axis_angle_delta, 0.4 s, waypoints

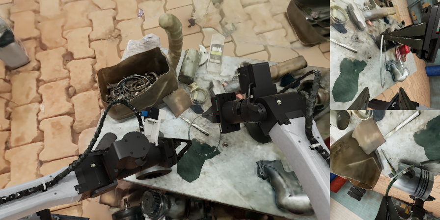R 344 -124 209, 25 55 -80, -87 -23 -43, 3. L 250 -61 215, 51 -77 -39, -26 -57 78, 43. Camera 61 -34 776, 45 5 -89, 10 -99 0

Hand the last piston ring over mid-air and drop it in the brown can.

right position: -0.1 0.0 0.2; rotation: 0.31 -0.95 0.00 0.4; gripper: 0.0
left position: 0.5 -0.7 0.0; rotation: -0.87 -0.50 -0.04 0.8; gripper: 4.4
